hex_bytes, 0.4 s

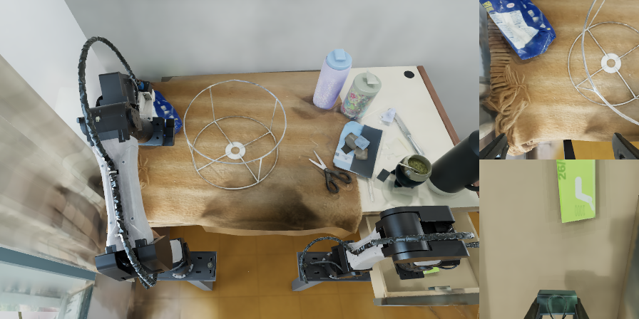R 505 973 141, 28 96 5, 7 3 -100, 28. L -231 604 406, 2 87 49, 100 0 -3, 93. Camera 914, -2 88 48, 100 2 0

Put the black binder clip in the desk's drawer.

7B680B8EB7EE809802BB5800800800800800800000
